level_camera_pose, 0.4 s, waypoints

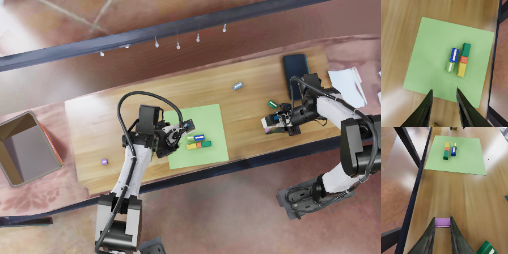R 245 1267 273, -71 67 -19, -27 -1 96, 23. L -54 1255 240, 45 87 20, 38 2 -92, 40. Camera 1304, 0 98 21, 100 0 0
R561817318429567481473499596023 L486814310545587520538502408040

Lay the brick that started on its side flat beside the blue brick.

R559814323494600500454497589016 L451813299517587545593501462040
